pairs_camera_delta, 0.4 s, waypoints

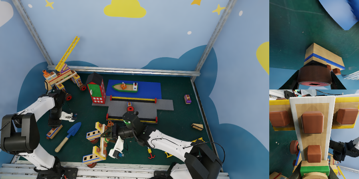R -151 239 729, -94 27 23, -35 -65 -68, 31. L -485 206 890, -38 64 67, 21 76 -61, 51. Camera 901, 3 -62 -78

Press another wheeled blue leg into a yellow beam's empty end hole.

R: position x=+0 y=+0 z=+0 grip=-31 | L: position x=-2 y=-5 z=+1 rotation rx=+0.2 ry=+10.4 rz=+13.4 grip=-40
